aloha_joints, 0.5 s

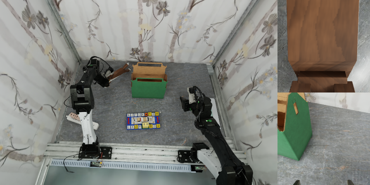R joints 7 53 31 -5 -9 -6, 318 -240 174, 85 26 -46, 30 -96 2, 53. L joints 4 129 106 -56 18 43, 479 299 45, 19 -28 -94, -66 -75 9, 22. Camera -122 33 974, 50 2 -86, 4 -100 0
[0.073, 2.244, 1.853, -0.970, 0.317, 0.750, 0.24, 0.116, 0.923, 0.533, -0.080, -0.156, -0.098, 0.55]

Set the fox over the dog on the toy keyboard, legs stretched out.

[0.201, 2.000, 1.587, -0.891, 0.349, 0.851, 0.00, 0.149, 0.712, 0.569, -0.426, -0.401, -0.247, 0.54]
